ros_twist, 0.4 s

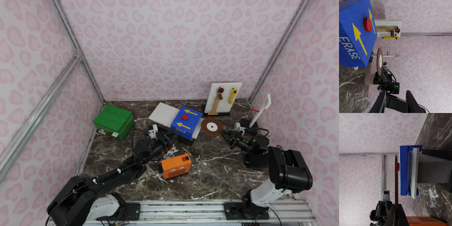R 341 -221 176, 59 81 2, -1 4 -100, 3. L 284 32 247, 64 -77 0, 0 1 100, 29. Camera -111 64 887, 64 -1 -77, -1 -100 0

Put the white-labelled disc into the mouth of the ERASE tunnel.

right_twist: {linear: {x: 0.009, y: 0.005, z: -0.035}, angular: {x: -0.04, y: 0.00, z: 0.07}}
right_gripper: {position: 0.000}
left_twist: {linear: {x: -0.002, y: -0.002, z: 0.000}, angular: {x: 0.00, y: 0.00, z: -0.01}}
left_gripper: {position: 0.030}
